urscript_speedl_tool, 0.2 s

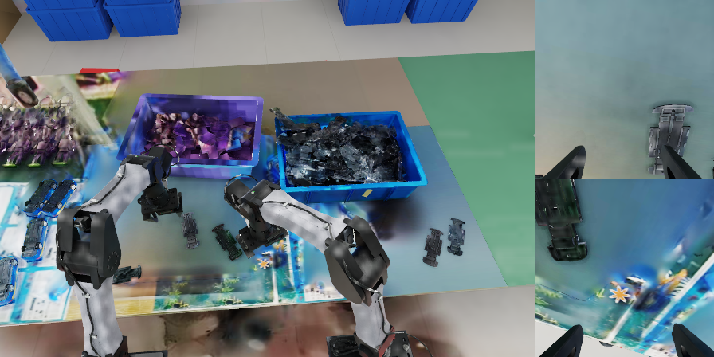R -19 851 356, 1 100 -2, 86 0 51, 77. L -312 883 467, 0 100 -2, 97 0 25, 67. Camera 932, -1 83 56, 100 1 0

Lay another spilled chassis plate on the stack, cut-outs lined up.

speedl(in_tool([-0.178, 0.211, -0.021, -0.03, -0.02, 0.27]), a=5) # right
rq_move(38) # right
speedl(in_tool([-0.101, 0.130, 0.059, 0.04, -0.02, -0.02]), a=5) # left
rq_move(54) # left
